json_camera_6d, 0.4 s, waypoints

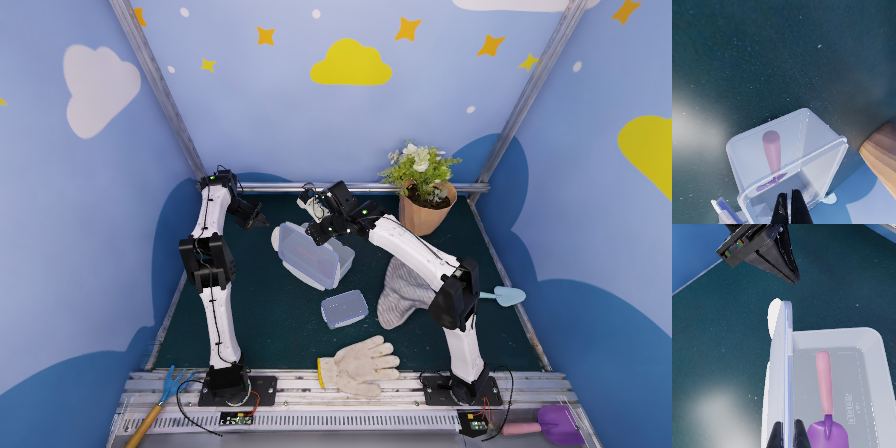R -80 22 815, -65 18 74, 59 -50 64, 2. L -243 0 960, 53 40 75, 54 -84 7, 0. Camera 876, 1 -64 -77
{"right": {"position": [-0.080, 0.022, 0.815], "rotation": [-0.481, -0.850, -0.215, 0.589, -0.495, 0.639], "gripper": 0.002}, "left": {"position": [-0.243, 0.000, 0.960], "rotation": [-0.654, -0.366, 0.662, 0.540, -0.839, 0.069], "gripper": 0.000}}

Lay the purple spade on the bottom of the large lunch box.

{"right": {"position": [-0.040, -0.010, 0.855], "rotation": [-0.291, -0.955, -0.057, 0.503, -0.203, 0.840], "gripper": 0.000}, "left": {"position": [-0.242, 0.000, 0.959], "rotation": [-0.651, -0.367, 0.664, 0.540, -0.839, 0.065], "gripper": 0.000}}
